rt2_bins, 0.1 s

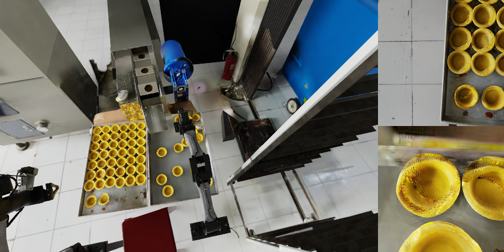R 636 -276 58, 63 5 -77, 7 -100 -1, 76. L 275 378 294, 44 2 -90, 3 -100 -1, 92. Camera 45 -217 1062, 49 -9 -87, -18 -98 0

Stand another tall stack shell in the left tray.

0 128 128 128 128 128 128 43 128 128 128 128 128 128 0
